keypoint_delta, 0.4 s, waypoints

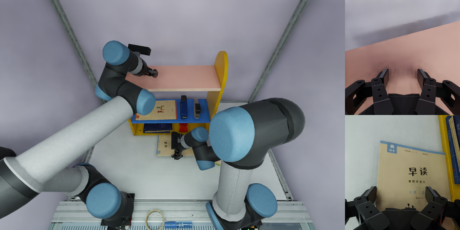R -5 863 449, -47 87 18, 1 -20 98, 84. L -121 460 651, 23 73 64, 94 0 -34, 50. Camera 898, -1 77 64, 100 1 0

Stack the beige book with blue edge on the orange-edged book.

R500494459499502591497434553 L501506501503502497494502500
